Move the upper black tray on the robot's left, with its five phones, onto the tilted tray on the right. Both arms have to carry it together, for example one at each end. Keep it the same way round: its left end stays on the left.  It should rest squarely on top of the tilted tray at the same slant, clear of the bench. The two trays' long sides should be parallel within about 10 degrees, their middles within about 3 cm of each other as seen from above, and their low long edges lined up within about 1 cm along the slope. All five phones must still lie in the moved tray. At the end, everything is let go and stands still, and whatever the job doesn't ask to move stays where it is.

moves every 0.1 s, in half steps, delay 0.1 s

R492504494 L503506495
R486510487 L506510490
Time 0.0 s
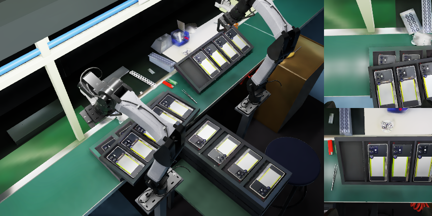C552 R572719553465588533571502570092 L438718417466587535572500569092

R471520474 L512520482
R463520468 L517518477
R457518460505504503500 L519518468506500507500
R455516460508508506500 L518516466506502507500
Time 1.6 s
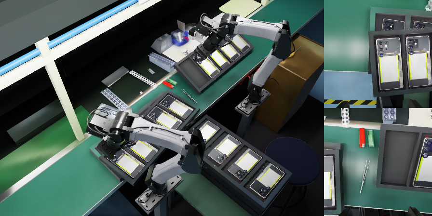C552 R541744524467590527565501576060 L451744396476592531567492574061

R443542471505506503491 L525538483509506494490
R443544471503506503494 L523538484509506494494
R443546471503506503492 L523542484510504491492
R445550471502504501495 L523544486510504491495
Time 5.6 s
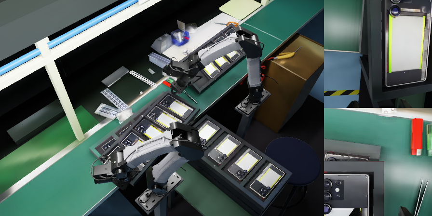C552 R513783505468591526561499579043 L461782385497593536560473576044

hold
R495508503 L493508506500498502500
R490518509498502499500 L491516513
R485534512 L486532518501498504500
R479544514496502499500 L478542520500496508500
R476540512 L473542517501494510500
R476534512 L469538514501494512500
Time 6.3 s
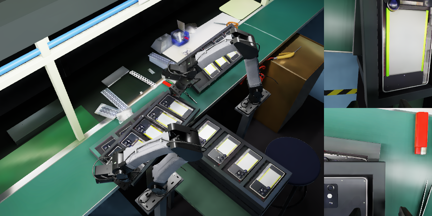C552 R513789505471592527561496579043 L463787387500593537559471575044

R480524509495498505500 L465528509501494512500
R483522506497498505500 L467522508501496512500
R489520505 L469516508501496512500
R493522504 L473516509501496510500
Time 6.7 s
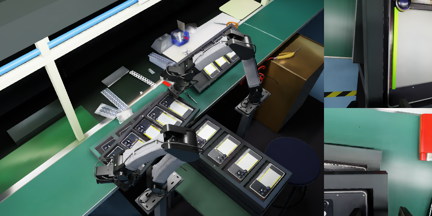C552 R510793507470591527562498578043 L462792387499593536559471576044

R497522505 L475514508501496510500
R495526505 L477512508501498510500
R495526505 L477508508501498510500
R495528505 L479506505500498508500
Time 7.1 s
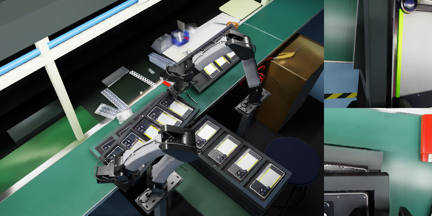C552 R510793507469591527562498578043 L462795388497593536559472576044

R495528505 L479504507502498508500
R495530505 L481504507501498506500
R495530505496498501460 L481504507501498506460
R495528505496498501460 L481504507500498508460
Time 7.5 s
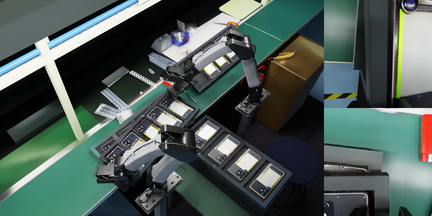C552 R510793507469591527562498578033 L462795388498593537558471576038

R502526508498498499477 L475506498497498511469
R497526505496496499485 L477506500497498511470
R498526499496494499485 L477506500496498509471
R498526499496496499485 L477506500496498509471
R501514496499496502490 L483500496496500507490
R504502493499494504490 L486494493493500506490
R505490495499496504490 L486480493493500506490
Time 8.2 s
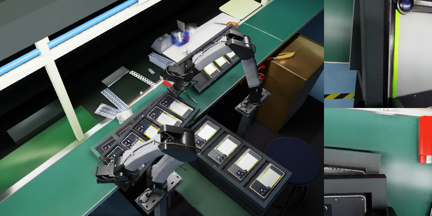C552 R510793507469591528563498578016 L462794389499593538558470576030

R506476499 L484466494494500508490
R506464499 L484456496496500507474
R506452499 L490448502501500504483
R504440499 L489438505501500506483
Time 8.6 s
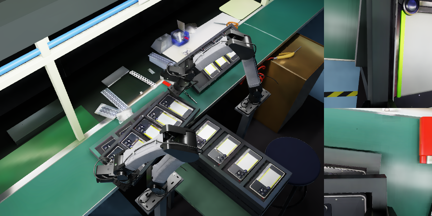C552 R510793507468591527562499578016 L462793387498594535558473577018

R500428502 L487434507503500505483
R498430507 L486444512506502507490
R494432510506498507490 L481454515508502508490
R491438513506498509490 L480462518509502510490
